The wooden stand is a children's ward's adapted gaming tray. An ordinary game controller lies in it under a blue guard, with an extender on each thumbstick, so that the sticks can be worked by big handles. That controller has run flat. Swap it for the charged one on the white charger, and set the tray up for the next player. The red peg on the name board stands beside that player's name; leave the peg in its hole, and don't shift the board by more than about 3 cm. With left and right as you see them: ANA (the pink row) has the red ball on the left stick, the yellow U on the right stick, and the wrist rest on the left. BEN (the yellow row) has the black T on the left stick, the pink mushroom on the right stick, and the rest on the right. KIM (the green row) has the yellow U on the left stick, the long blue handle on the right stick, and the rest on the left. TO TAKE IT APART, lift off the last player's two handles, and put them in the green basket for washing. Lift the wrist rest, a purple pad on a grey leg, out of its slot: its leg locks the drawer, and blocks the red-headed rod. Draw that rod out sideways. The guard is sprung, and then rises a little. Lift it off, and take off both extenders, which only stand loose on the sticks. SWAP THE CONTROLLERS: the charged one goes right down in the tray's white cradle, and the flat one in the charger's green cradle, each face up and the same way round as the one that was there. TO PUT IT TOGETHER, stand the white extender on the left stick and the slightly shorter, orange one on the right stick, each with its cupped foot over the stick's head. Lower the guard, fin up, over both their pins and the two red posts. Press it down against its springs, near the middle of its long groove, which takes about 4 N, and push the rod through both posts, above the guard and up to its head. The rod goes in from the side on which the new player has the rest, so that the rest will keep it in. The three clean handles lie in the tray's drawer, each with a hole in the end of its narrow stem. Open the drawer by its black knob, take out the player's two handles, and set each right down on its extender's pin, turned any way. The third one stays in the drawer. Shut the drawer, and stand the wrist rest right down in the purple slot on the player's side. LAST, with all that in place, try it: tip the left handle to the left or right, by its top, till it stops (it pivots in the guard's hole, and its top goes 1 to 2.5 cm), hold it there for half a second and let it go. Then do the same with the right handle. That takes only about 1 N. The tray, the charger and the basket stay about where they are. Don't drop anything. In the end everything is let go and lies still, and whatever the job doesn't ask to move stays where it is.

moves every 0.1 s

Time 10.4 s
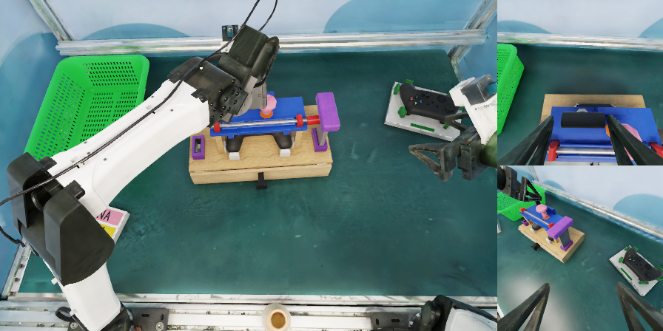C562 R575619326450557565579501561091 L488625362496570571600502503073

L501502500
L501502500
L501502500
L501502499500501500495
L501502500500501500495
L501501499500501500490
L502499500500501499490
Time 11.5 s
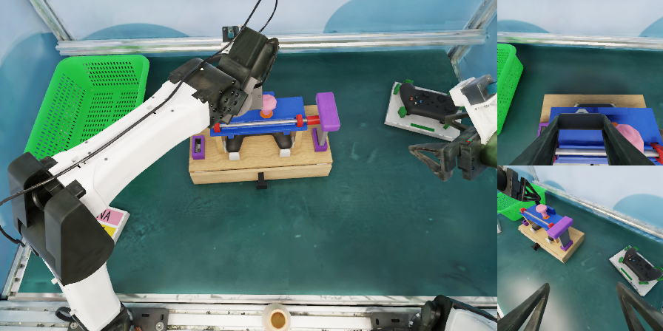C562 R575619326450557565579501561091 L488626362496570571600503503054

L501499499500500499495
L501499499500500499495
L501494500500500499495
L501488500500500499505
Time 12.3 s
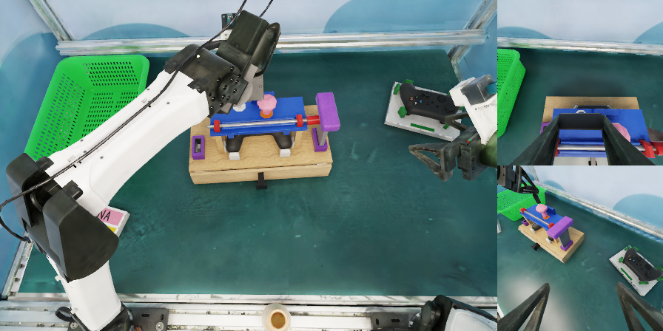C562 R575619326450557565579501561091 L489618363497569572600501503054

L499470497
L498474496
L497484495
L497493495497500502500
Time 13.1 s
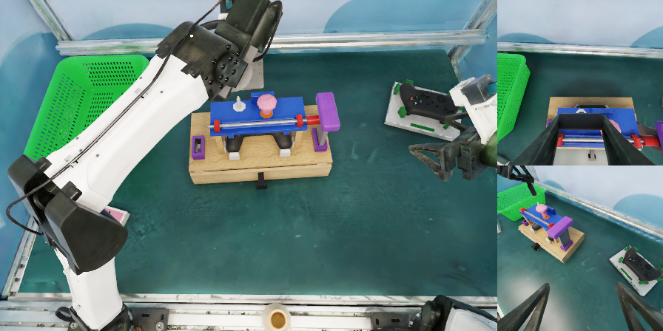C562 R575619326450557565579501561091 L489612363496571571600503503054

L499492498
L499492498
L499492498
L500492498
L500492498
L499492498
L499492498
L500492498
L500492498
L499492499
L499492499
L500492498
L499492499
L500492499
L500492498
L500492498
L500492498
L500492498
L500492499
L488494500
L477497502500499499500
L464499504499498499500
L457493504500498497500
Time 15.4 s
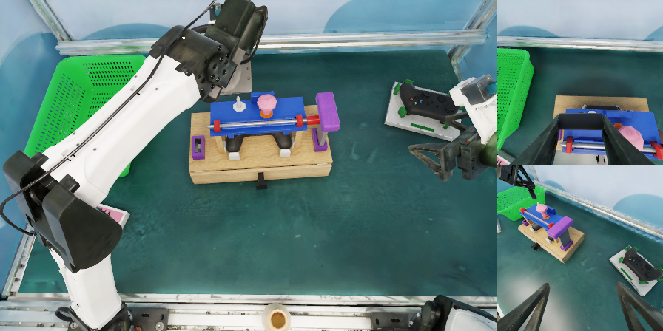C562 R575619326450557565579501561091 L481618365492574567600506505054

L459484504503499496500
L461481503504500495500
L463483504504501496500
L463488504503501496500
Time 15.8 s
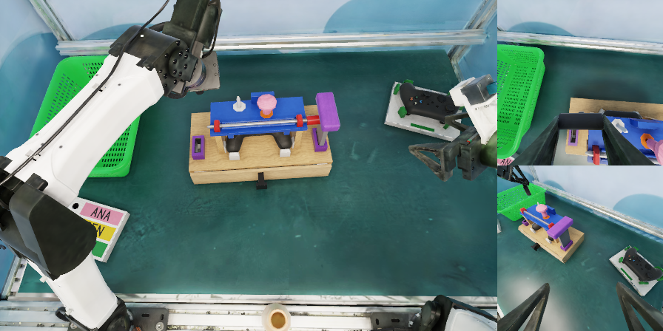C562 R575619326450557565579501561091 L465619368490575565599505509054

L463490505502501497500
L463490505502502497500
L464489505503502497500
L463489504503502497500
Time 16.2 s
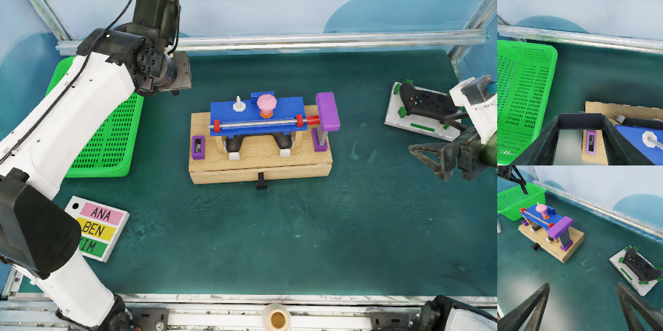C562 R575619326450557565579501561091 L451623371489578562599504512054

L463487505504501497500
L464487506504502497500
L464488506504502497500
L465490505503502498500
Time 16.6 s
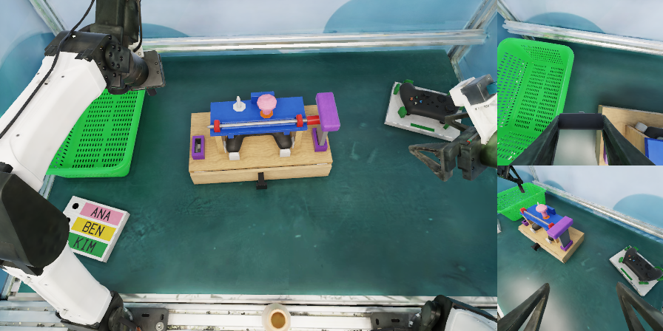C562 R575619326450557565579501561091 L436625373489579560599503515054

L465491506503502498500
L466495506503502498500
L467501507502501498500
L467507508
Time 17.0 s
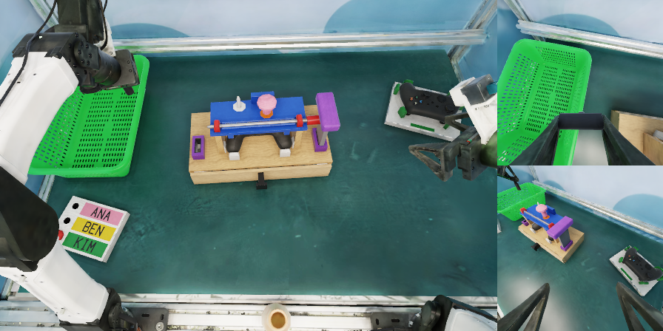C562 R575619326450557565579501561091 L422625375488579560598502517054

L469514509500501499500
L470521510
L471525510499501499500
L472525510
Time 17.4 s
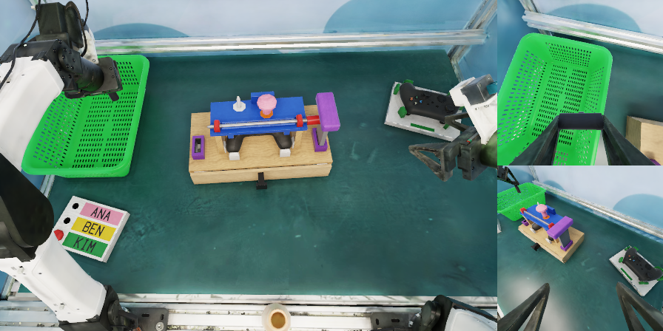C562 R575619326450557565579501561091 L410633377487581557598502520054

L472524511501501499500
L472523512501501499500
L473524512
L473526512501501499500
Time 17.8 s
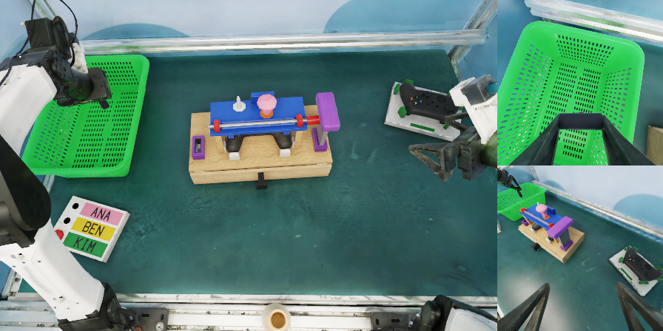C562 R575619326450557565579501561091 L399643379486582555598502522054

L477523510
L486523509
L495521508502502499500
L500518508503502499500
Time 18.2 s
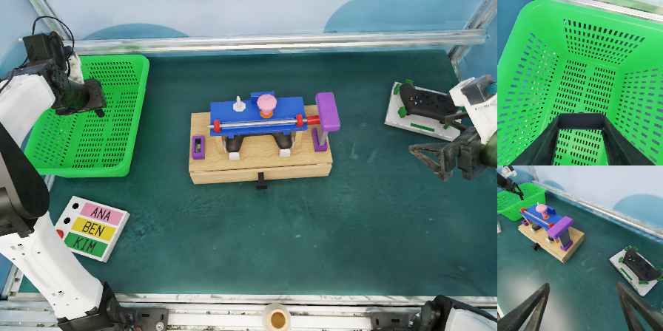C562 R575619326450557565579501561091 L393652380486583553597502523054

L501513508503502499500
L502511506503502499500
L502508506503501500500
L502507505503501500500
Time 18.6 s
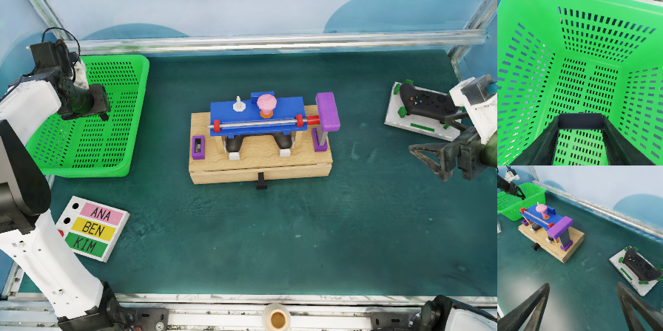C562 R575619326450557565579501561091 L393656380486583554598502522054

L502507505
L502507505
L502508505
L502507504
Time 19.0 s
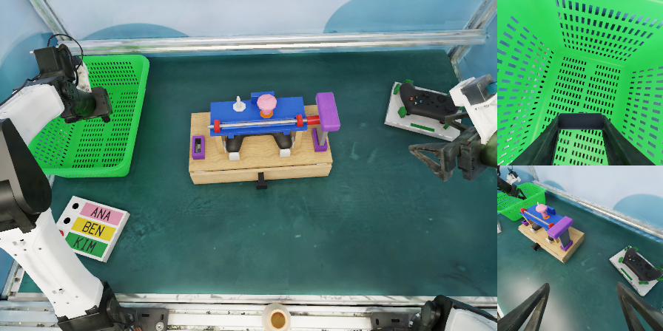C562 R575619326450557565579501561091 L393659381486583554598502522054

L503504504
L503501504
L503499504
L503499503
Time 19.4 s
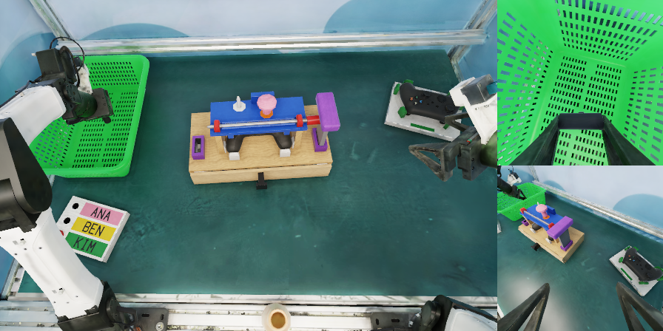C562 R575619326450557565579501561091 L393660381486582555598502522054

L503499503
L503499502
L502500502
L502500502
L502500502
L502500502
L502500502
L502500501
L502500501
L502500501
L502500501
L502500501
L502500501
hold
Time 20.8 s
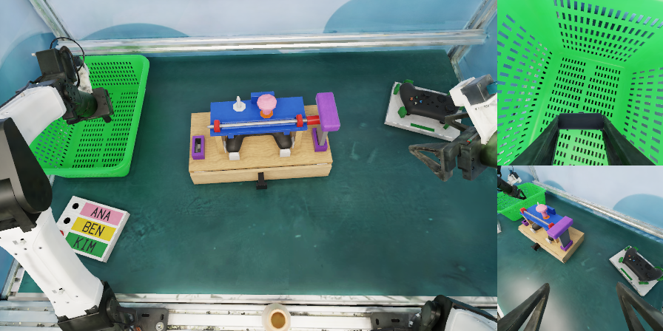C562 R575619326450557565579501561091 L393660381487582556598501522054

L500499500500500500522
L500500500500500500522
L500500500500500500514
hold
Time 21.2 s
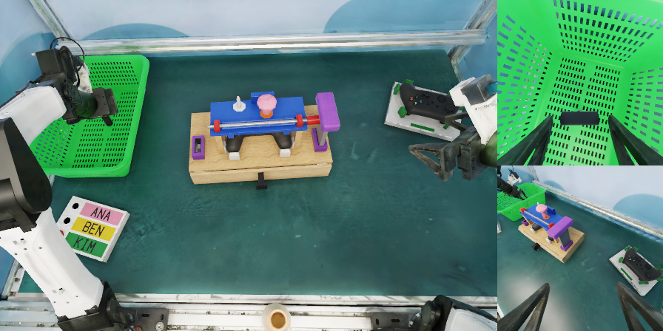C562 R575619326450557565579501561091 L393660382487582556598501522075

hold
hold
hold
hold
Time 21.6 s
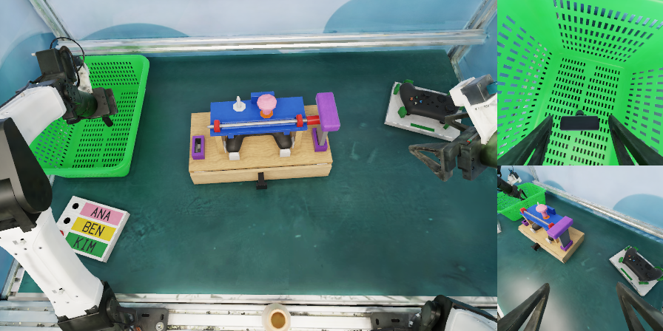C562 R575619326450557565579501561091 L393660382487582556598501522075

L501490498
L501479496
L502465493
L502450492
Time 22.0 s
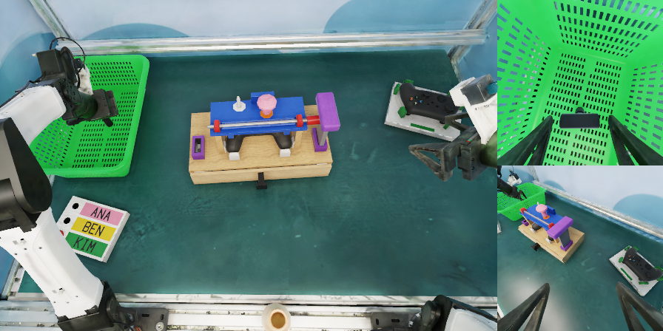C562 R575619326450557565579501561091 L394660380488584553598501521075

L520436491503505500495
L538428489505510501495
L550439487505513501490
L554454487504514501490
